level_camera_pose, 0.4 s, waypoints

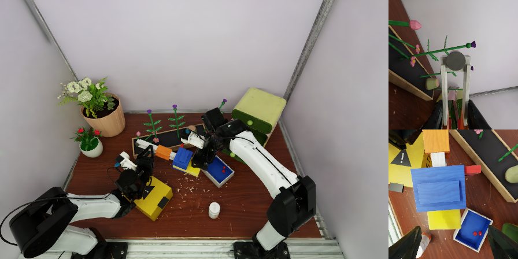R 6 666 415, -45 88 16, 39 3 92, 88. L -195 680 453, 17 -1 99, 18 -98 -4, 30. Camera 877, -1 77 64, 100 2 0
R501667354455588516539503592088 L451670363517499599518402496030

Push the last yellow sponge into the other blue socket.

R517652360474594523579507561088 L451670363517499599518402496000
